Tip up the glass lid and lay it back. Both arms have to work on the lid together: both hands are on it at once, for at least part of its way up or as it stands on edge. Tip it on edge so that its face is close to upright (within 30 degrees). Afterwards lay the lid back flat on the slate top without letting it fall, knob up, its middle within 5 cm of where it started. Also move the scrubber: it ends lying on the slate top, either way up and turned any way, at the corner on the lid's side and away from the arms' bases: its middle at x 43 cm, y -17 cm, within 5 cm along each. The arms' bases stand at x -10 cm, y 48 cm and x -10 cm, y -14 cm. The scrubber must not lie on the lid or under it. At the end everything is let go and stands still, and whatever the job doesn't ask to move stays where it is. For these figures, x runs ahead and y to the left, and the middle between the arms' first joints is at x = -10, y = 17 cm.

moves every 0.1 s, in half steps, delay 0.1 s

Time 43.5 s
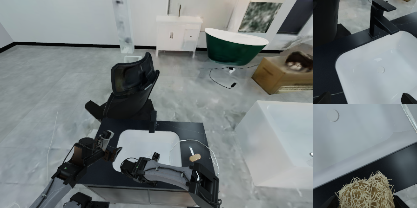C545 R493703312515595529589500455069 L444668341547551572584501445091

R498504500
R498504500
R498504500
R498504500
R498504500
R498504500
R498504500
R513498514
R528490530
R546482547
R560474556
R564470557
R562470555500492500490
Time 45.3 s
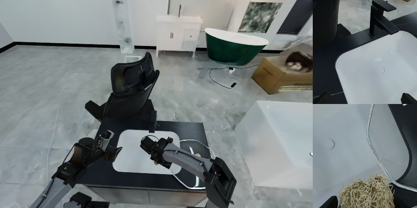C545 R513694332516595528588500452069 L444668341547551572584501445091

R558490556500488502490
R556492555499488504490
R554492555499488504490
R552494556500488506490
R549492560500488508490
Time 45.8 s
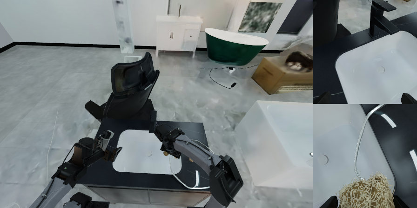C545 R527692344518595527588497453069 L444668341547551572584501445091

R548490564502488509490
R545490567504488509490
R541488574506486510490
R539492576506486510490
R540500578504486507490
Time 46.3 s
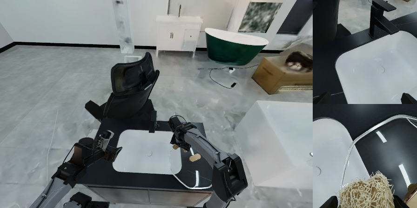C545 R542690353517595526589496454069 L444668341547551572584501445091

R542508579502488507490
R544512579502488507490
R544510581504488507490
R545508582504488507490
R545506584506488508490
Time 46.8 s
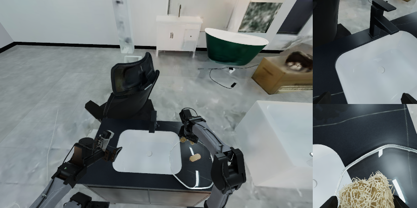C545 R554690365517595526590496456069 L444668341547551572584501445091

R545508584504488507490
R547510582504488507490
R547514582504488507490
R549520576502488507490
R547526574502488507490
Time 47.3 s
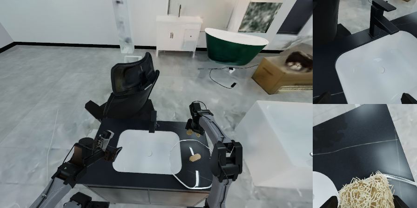C545 R567690379515595527590498457069 L444668341547551572584501445091

R545532573502490507490
R542542570500490506490
R540550570500490506490
R530560559500490506490
R522564551502492507490
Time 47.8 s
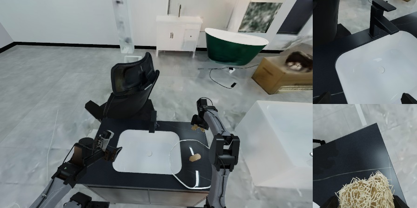C545 R578696390515595527591497459069 L444668341547551572584501445091

R509562546504492507490
R502556550509494506490
R499552551511494507490
R502552550511496507490
R502556548511496507490
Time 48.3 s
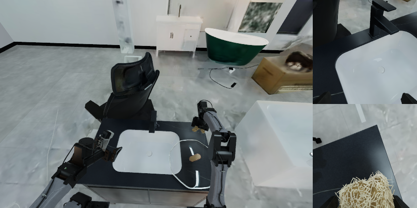C545 R581706394514596524592496461069 L444668341547551572584501445091

R504558549511496507490
R503552544511496507490
R502546542511496507490
R499532535509496506490
R498524532509496506490
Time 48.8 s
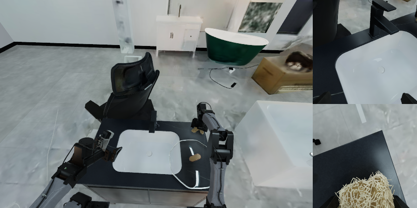C545 R582713397514596525592497461069 L444668341547551572584501445091

R497518528509496506490
R497516528509498506490
R498516526509498506524
R498516526509498506524
R497514522507498506522
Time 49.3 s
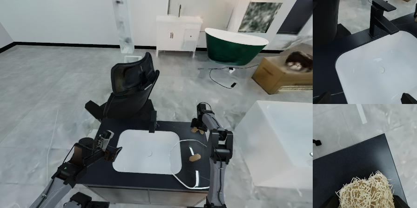C545 R582714398513596526592498461081 L444668341547551572584501445091

R498510516505498503500
R498502510
R499498504
R497482495
R495466486
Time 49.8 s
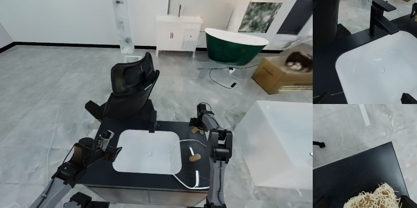C545 R582716401511595529593501462091 L444668341547551572584501445091

R493444478
R489420470
R486398466
R485376463
R486372467
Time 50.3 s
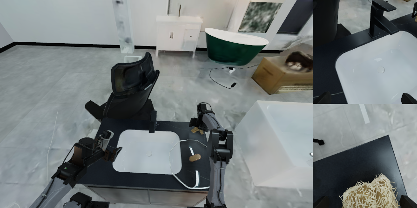C545 R582713398511596527593500462091 L444668341547551572584501445091

R484382465
R486414467
R485442469
R484458473
R485460478
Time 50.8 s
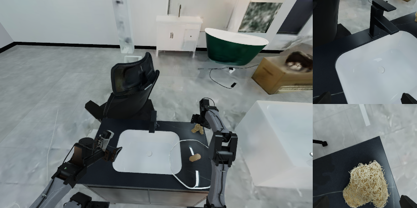C545 R582701396511595529593501462091 L444668341547551572584501445091

R486460482
R486458482
R487460486
R492468490
R500486494
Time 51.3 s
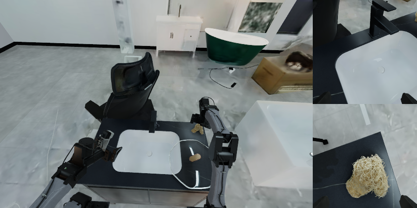C545 R580697395510595529593501463091 L444668341547551572584501445091

R503504497
R503512497
R502512499
R502512499
R502512499
R504512499
R502512499
R502512499
R502512499
R502512499
R502510500
R502510500
R502510500
R502510500
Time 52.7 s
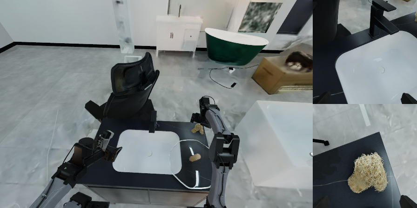C545 R579695394511595529592501462091 L444668341547551572584501445091

R500510500
R502508500
R501508502
R501506502
R501504502
hold
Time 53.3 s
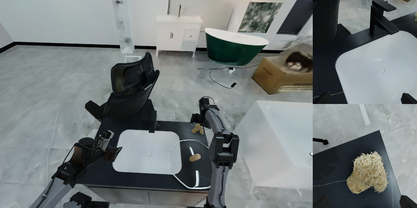C545 R579696394511595528592501462091 L444668341547551572584501445091

done
